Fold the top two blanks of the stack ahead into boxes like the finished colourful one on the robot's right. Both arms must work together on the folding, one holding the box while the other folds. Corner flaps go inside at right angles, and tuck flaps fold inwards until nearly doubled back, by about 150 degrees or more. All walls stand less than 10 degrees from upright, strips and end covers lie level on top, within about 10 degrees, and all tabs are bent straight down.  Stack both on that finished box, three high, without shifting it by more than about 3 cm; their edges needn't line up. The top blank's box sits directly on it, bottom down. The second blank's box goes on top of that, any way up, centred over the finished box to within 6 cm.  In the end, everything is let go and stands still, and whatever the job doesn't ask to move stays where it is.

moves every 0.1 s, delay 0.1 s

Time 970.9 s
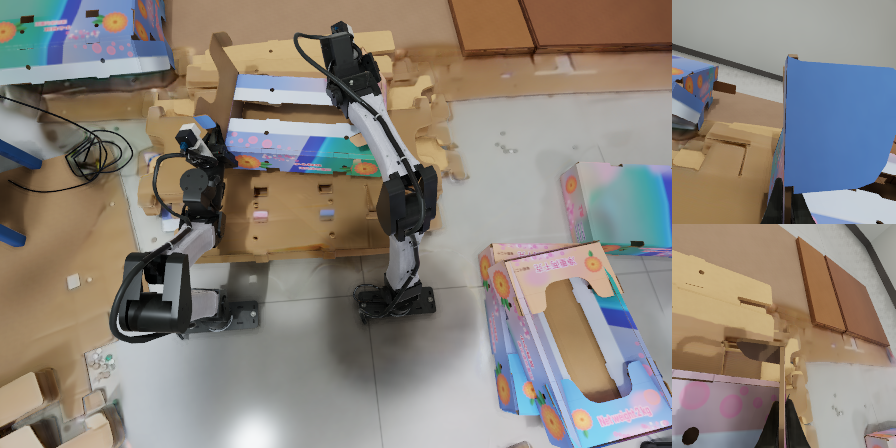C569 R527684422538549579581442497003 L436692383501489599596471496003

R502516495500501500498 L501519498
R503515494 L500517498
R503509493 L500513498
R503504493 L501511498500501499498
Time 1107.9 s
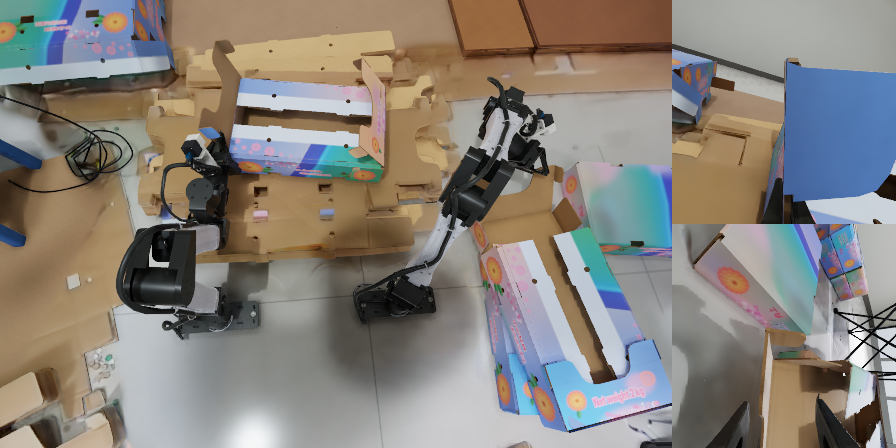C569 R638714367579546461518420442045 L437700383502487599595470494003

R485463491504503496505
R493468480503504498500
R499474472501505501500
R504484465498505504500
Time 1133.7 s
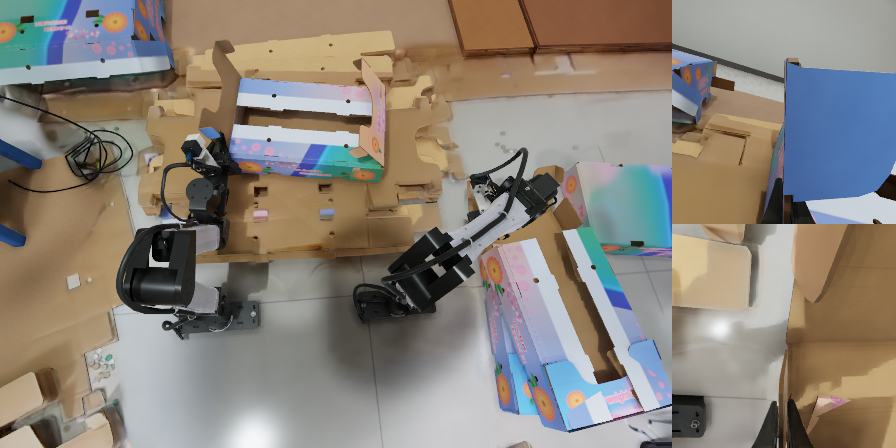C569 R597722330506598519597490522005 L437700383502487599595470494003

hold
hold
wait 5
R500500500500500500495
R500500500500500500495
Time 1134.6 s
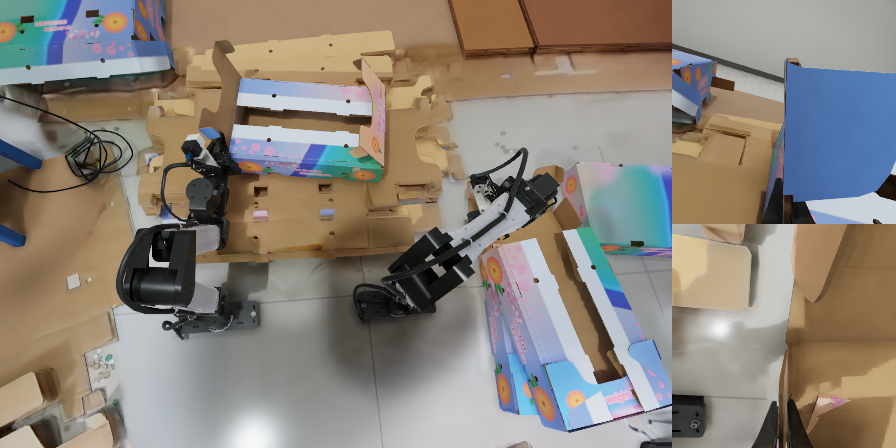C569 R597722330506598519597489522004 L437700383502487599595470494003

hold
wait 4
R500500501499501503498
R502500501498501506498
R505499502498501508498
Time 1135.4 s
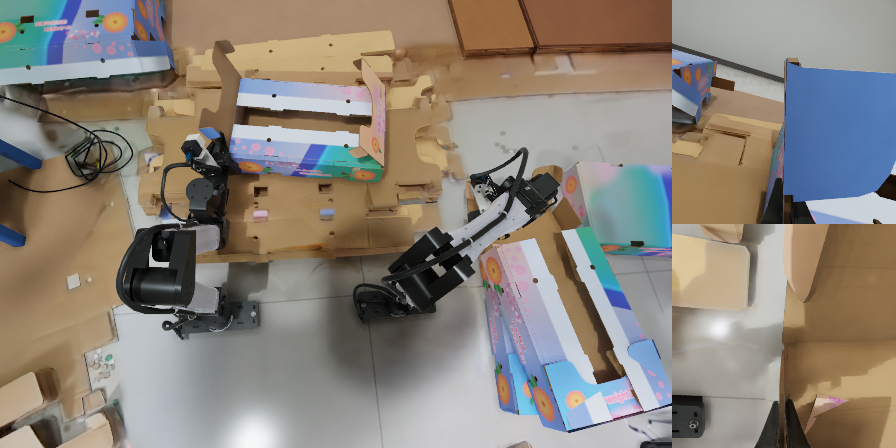C569 R597722330506598519597490522003 L437700383502487599595470494003

R505499502499501510498
R504498503500501510498
R504498503500500510498
R504499503500500510498
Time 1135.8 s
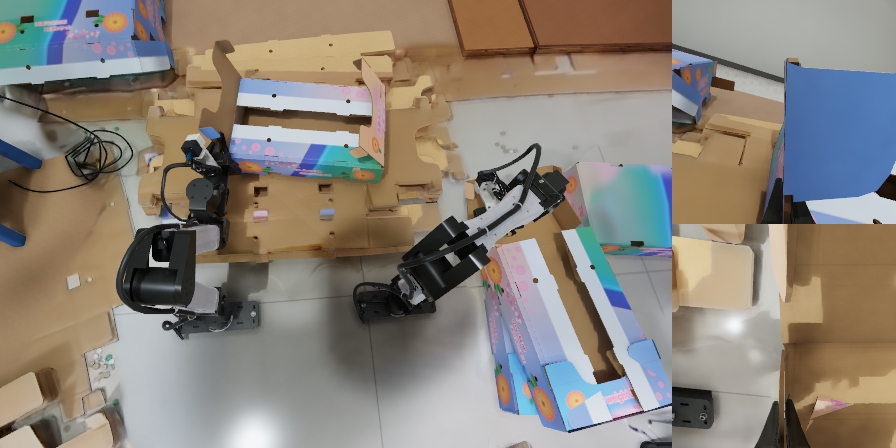C569 R598722331496599515598500521003 L437700383502487599595470494003

R504499503501500510498
R504499503501500510498
R504499503501500511498
R504499503501500511498
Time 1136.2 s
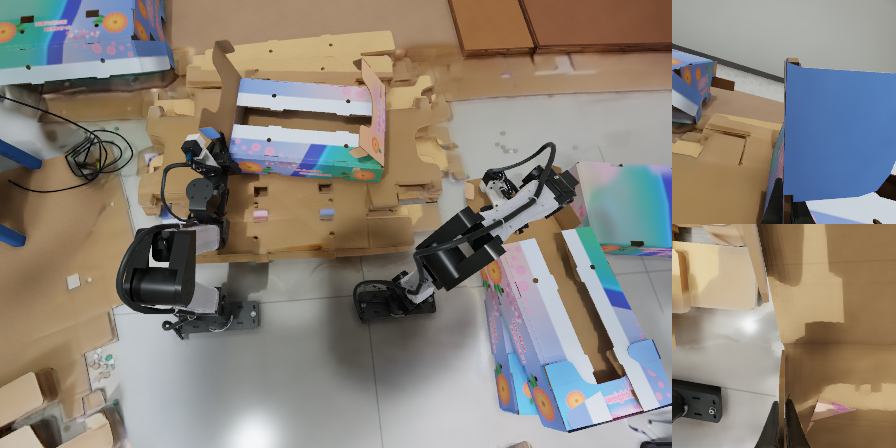C569 R600722331487598513598511519003 L437700383502487599595470494003

R504499503501500510498
R502499502501499507498
R501498502502499504498
R499498502503498499498
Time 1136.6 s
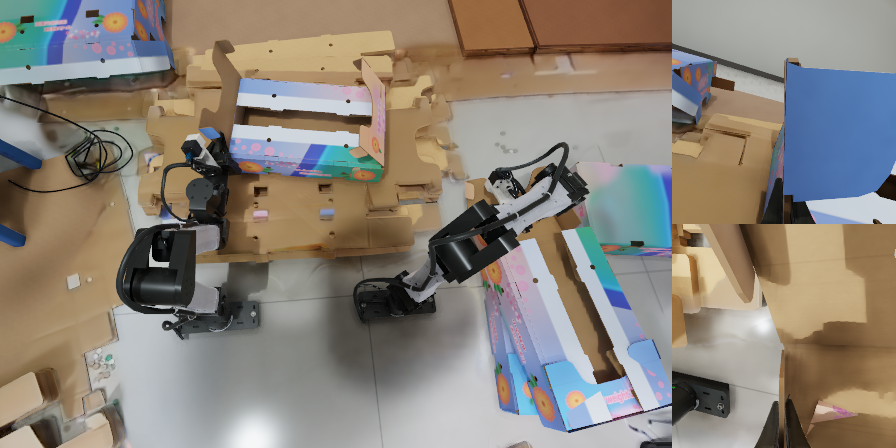C569 R601722331479597512597519517003 L437700383502487599595470494003

R497498501503498496498
R496498501504498493498
R494498498504498491498
R494498499503498490498
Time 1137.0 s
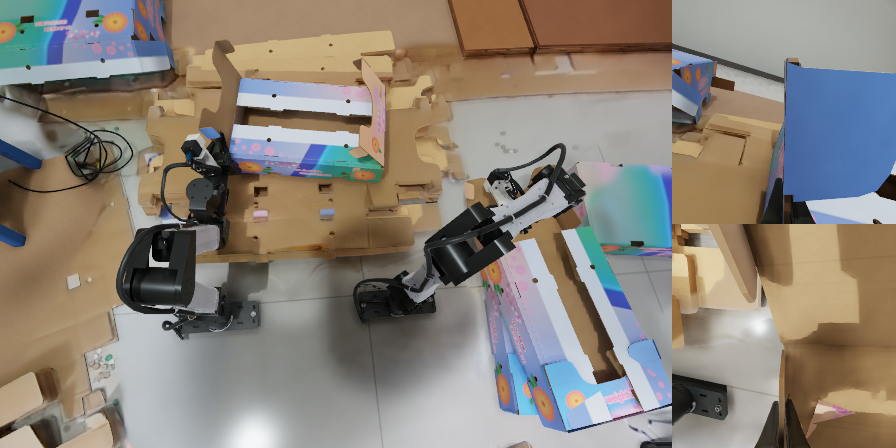C569 R600722331482597514597515518003 L437700383502487599595470494003

R494498499502498490498
R495499499501499494498
R497499499501499497498
R498499500501499499514
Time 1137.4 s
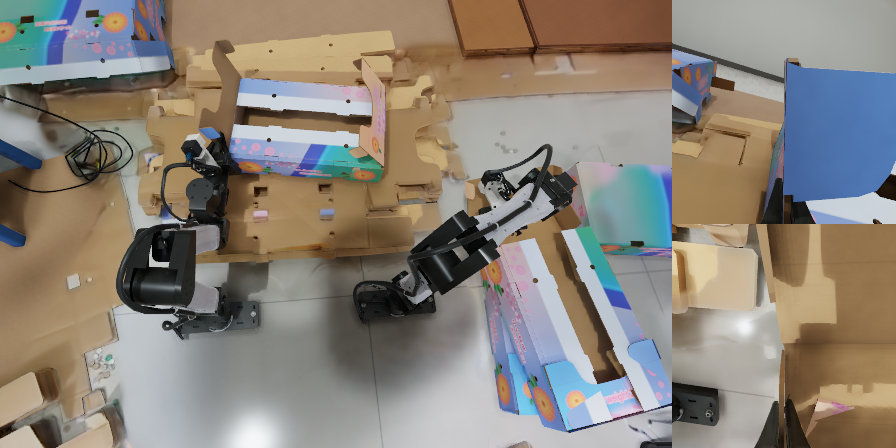C569 R599722331491598516598506520003 L437700383502487599595470494003

hold
hold
R500497501501500498491
R500497501501500498491
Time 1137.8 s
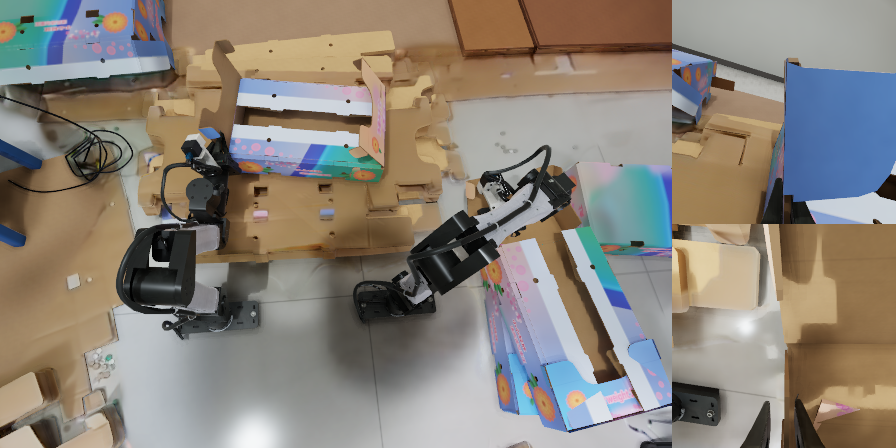C569 R598723330490598515598507520012 L437700383502487599595470494003

R501496501
R501497501
R501498501
hold
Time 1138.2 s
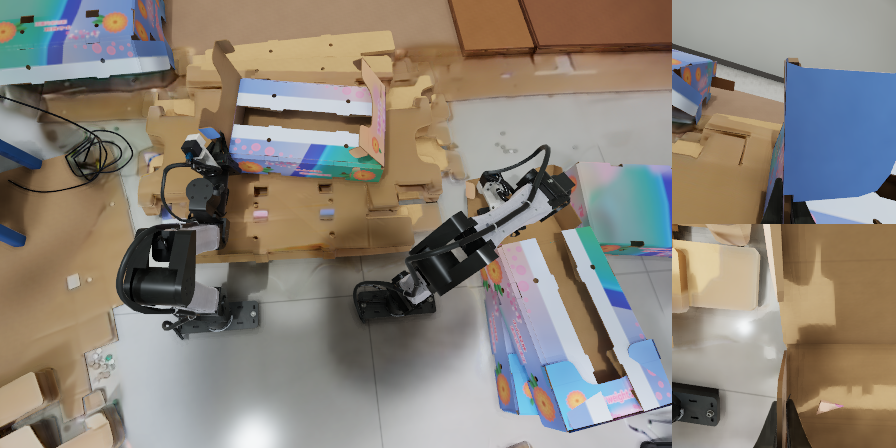C569 R598722330491598515598506520004 L437700383502487599595470494003

R501499501501500499505
R501499500500500499505
hold
hold
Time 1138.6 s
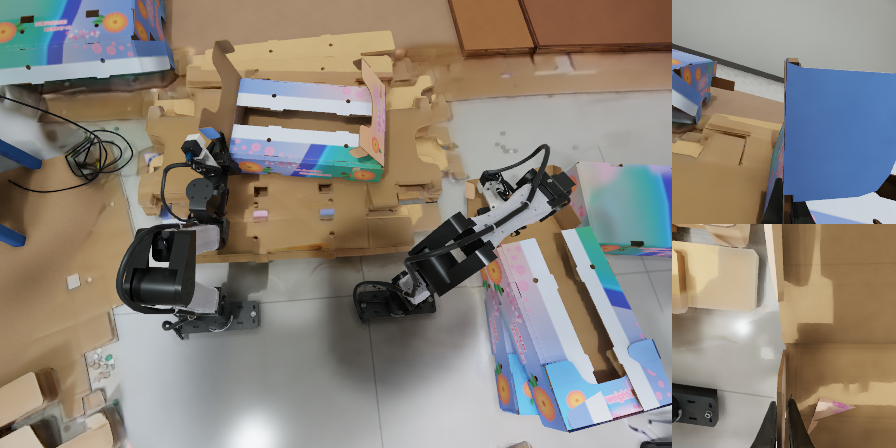C569 R599722331492598516598505520006 L437700383502487599595470494003

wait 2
R500500500500500500506
R500501500500500500506
R500501500
hold
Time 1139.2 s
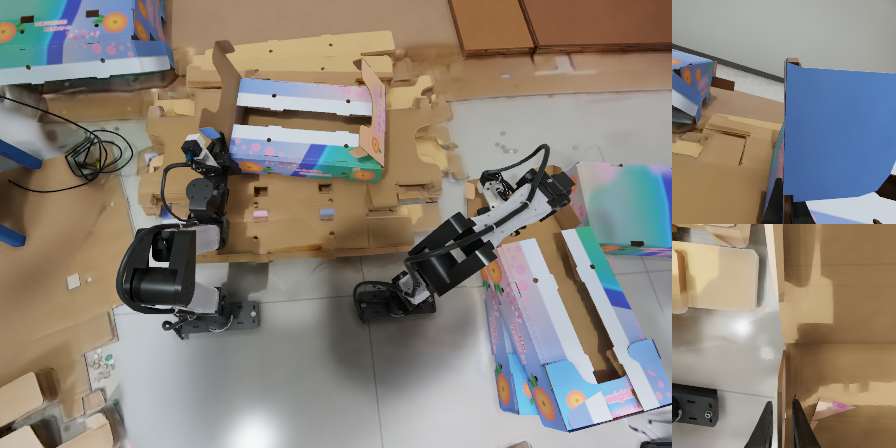C569 R599722331492598516598504520012 L437700383502487599595470494003

hold
hold
R500501500500500501515
R500500499500500501515
R500500499500500501508
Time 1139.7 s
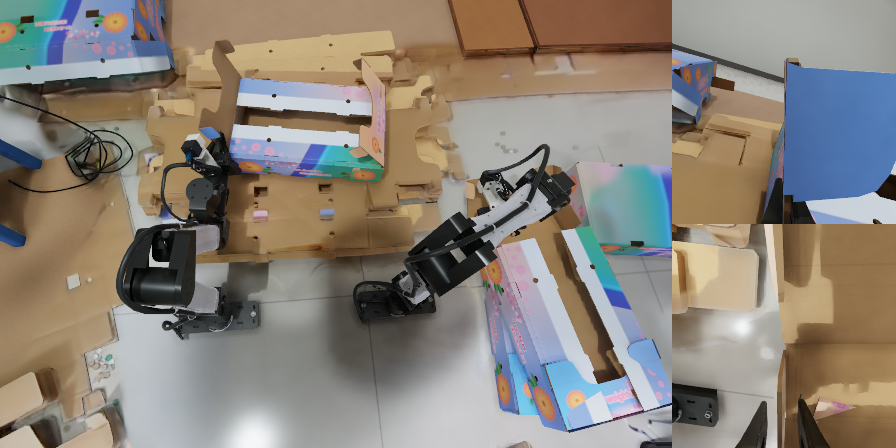C569 R599722331492598516598504520023 L437700383502487599595470494003

hold
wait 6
R501488499
R502476497
R506466501503499499500
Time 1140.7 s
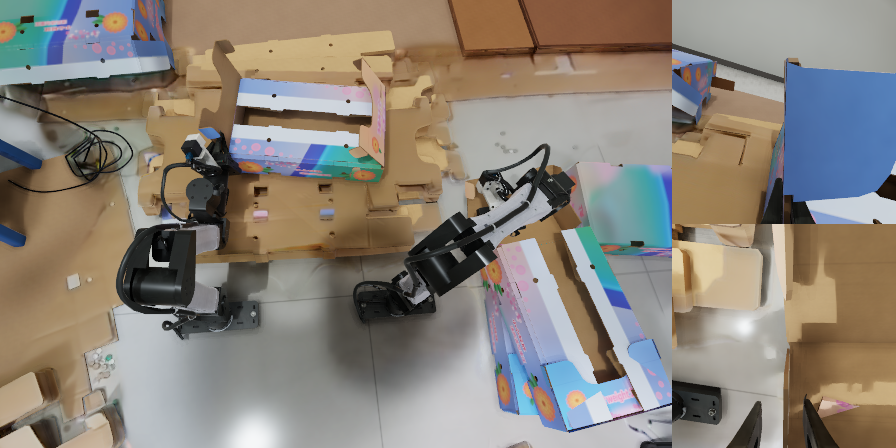C569 R598720330490598515598506521027 L437700383502487599595470494003

R508464505506499500500
R505474513510497503500
R502483520514496506500
R499490524516495508500
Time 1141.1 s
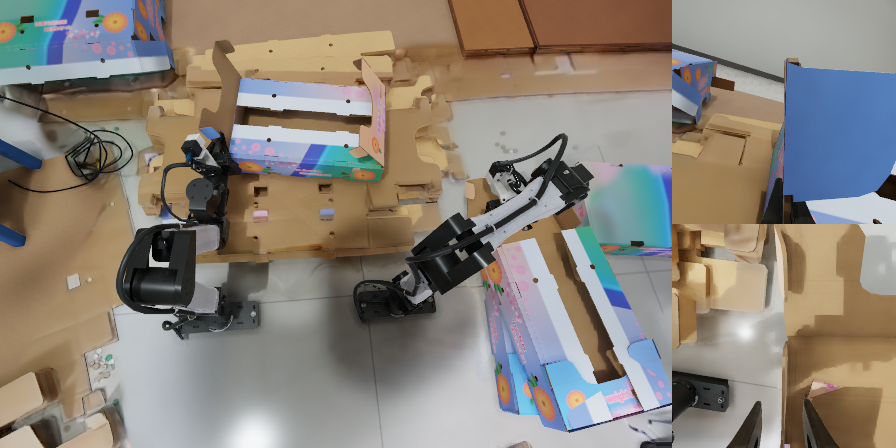C569 R599710332488597521597507522027 L437700383502487599595470494003

R497491526517495509500
R496491528518495509500
R496491528518495509500
R496493530519495510500
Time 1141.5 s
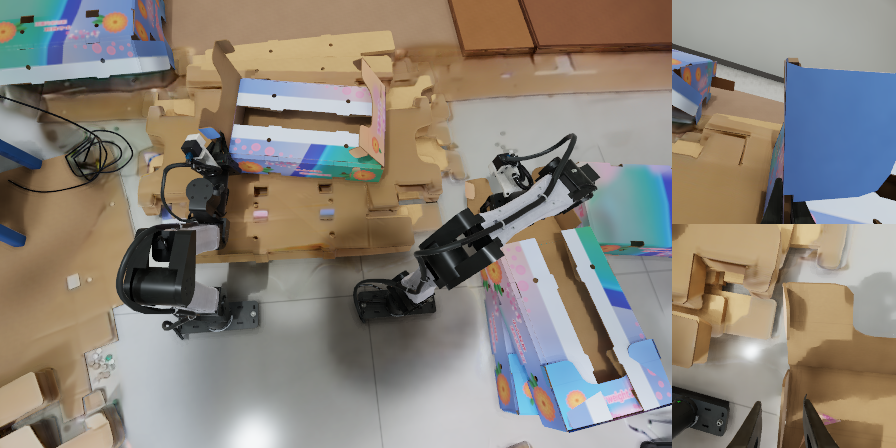C569 R598709339478591534595513528027 L437700383502487599595470494003

R496495531519495509500
R493504530515496507500
R492511527511498504500
R489513519506499504500
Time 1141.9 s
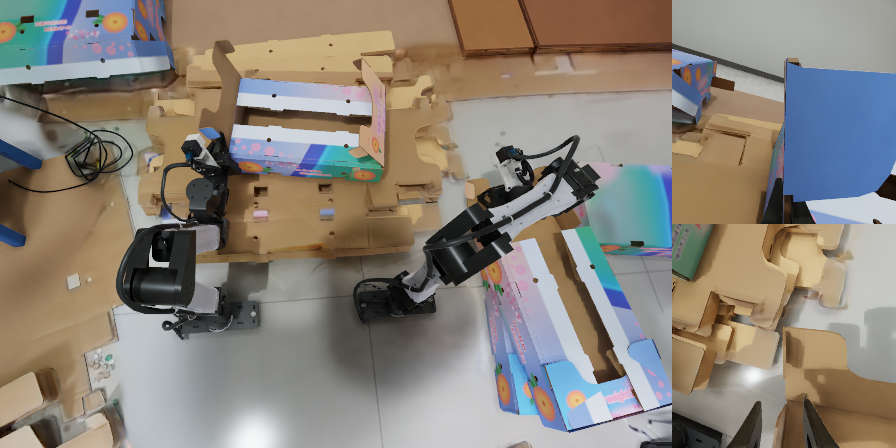C569 R597709347470583547593515534027 L437700383502487599595470494003

R488513513502500504500
R491511510501501503500
R491511509500501503493
R491510508500501502493
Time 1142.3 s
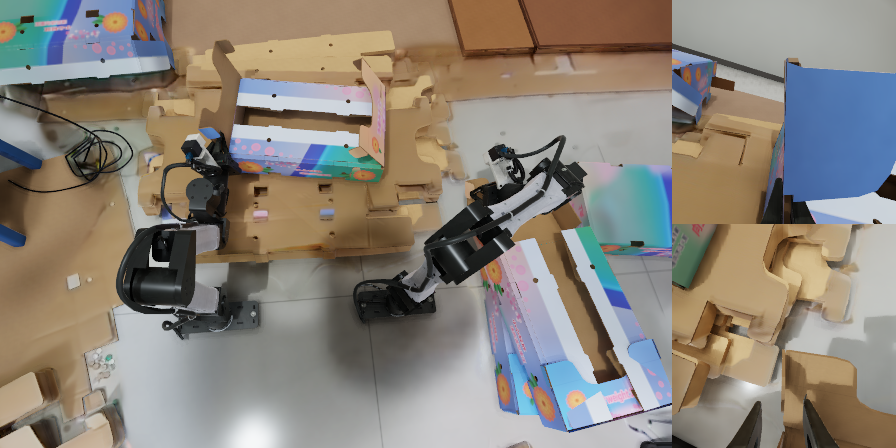C569 R595714351467581549592515536026 L437700383502487599595470494003

R493508506
R494504503
R496501502
R497500502501501501492
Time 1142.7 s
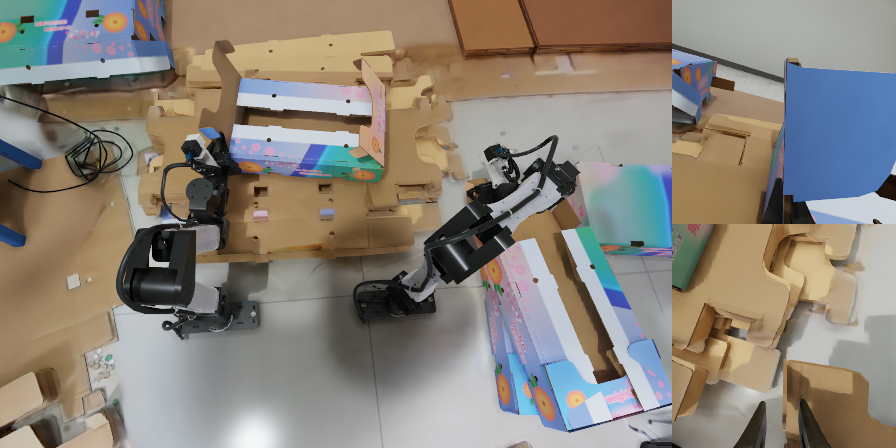C569 R593716353467580549592516536021 L437700383502487599595470494003

R497500502501501501492
R497500501
R497499501
R498498501
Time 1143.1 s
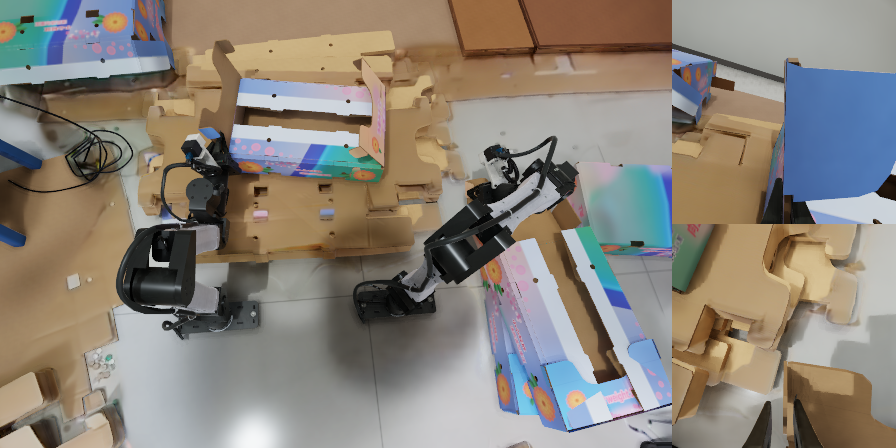C569 R593717353466580549592518535014 L437700383502487599595470494003

R499497501
R499498500
hold
hold
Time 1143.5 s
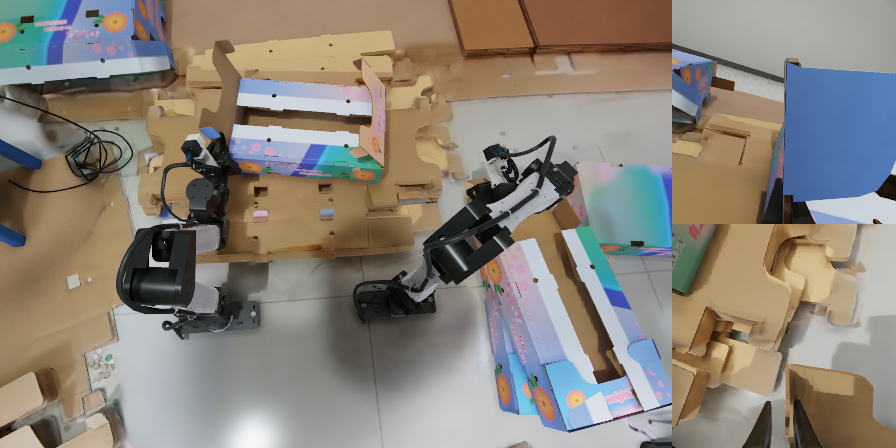C569 R593716353466580550592517535014 L437700383502487599595470494003

hold
hold
R500500500500499500494
R500500500500499500494
hold
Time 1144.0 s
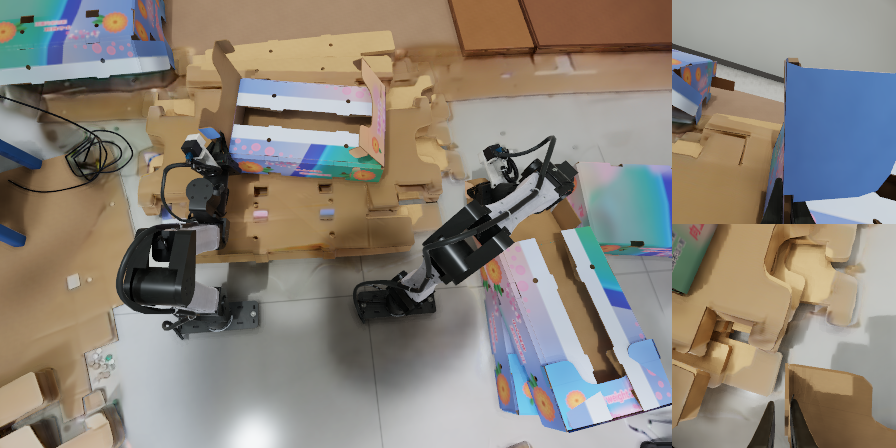C569 R592716353466580550592517535007 L437700383502487599595470494003

hold
hold
hold
hold
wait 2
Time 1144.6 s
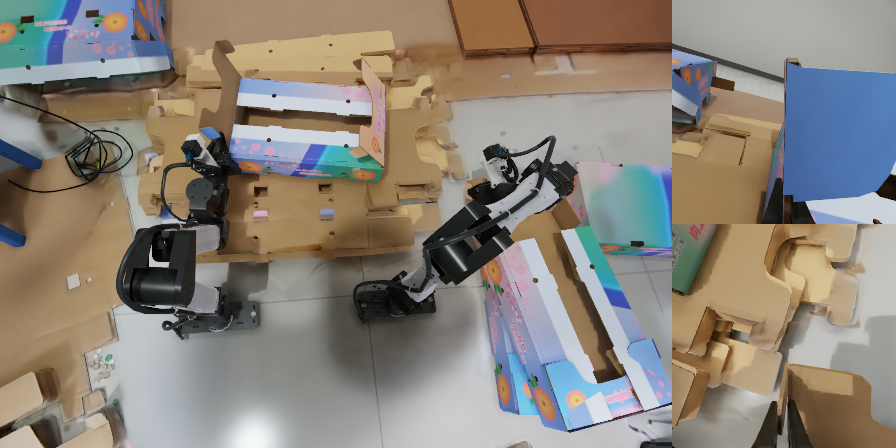C569 R592716353466580550592517535005 L437700383502487599595470494003

hold
hold
R501500501500500500495
R501500501500500500495
